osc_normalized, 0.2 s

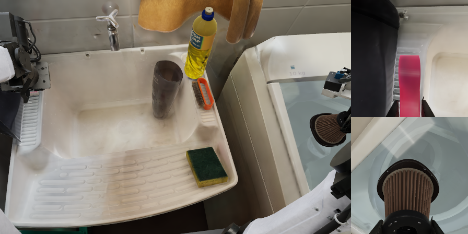R 240 -495 406, 11 0 -99, 77 -63 8, 46. L 460 261 296, 44 22 -87, 16 -97 -17, 22. Camera 36 -20 870, 45 -14 -88, -11 -99 10

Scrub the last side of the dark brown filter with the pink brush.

[0.001, 0.002, -0.003, 0.000, 0.000, 0.000, 0.98, 0.000, 0.000, 0.000, 0.004, 0.002, -0.005, 1.00]
